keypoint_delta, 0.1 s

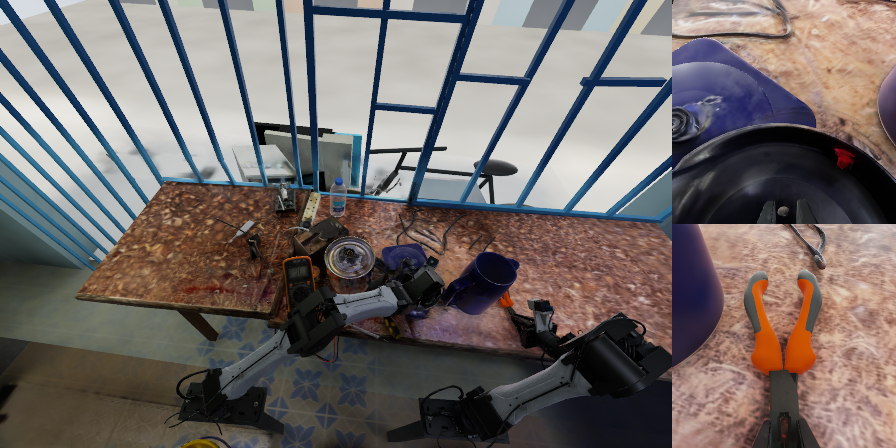R 602 847 331, -17 55 82, 98 2 19, 15. L 303 808 434, 48 62 62, 79 1 -61, 14. Camera 858, 2 76 65, 100 -2 0

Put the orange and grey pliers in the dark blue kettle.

R500499500512499503483499497 L498493499491507500498506494
